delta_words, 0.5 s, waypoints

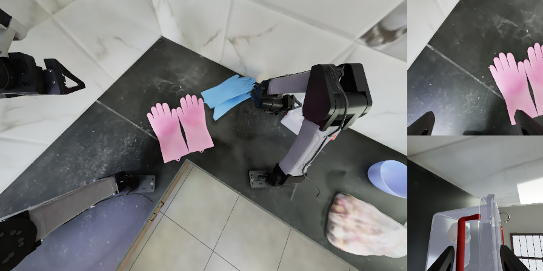R 452 492 292, 98 18 0, 18 -97 -19, 54. L -360 248 203, -2 88 47, 100 -2 7, 92. Camera 566, 2 96 28, 100 -2 0

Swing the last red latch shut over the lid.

R left 13 down 13 away 5 tipaway 10 tipleft 15 close 2 L right 0 tipaway 0 open 1
